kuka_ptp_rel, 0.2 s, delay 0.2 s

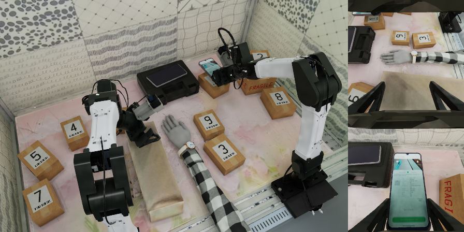R joints 3 108 70 -7 -1 0, 504 -281 104, 70 5 -71, 6 -100 -1, 74. L joints -14 98 82 -62 42 71, 316 113 188, -2 -69 -72, -100 0 3, 91. Camera -186 270 909, 56 -27 -78, -43 -90 0

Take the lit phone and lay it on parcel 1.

R: PTP_REL {A1 0.00, A2 0.36, A3 -0.52, A4 0.94, A5 0.00, A6 0.00}
R: GRIP(33.3)
L: GRIP(91.9)
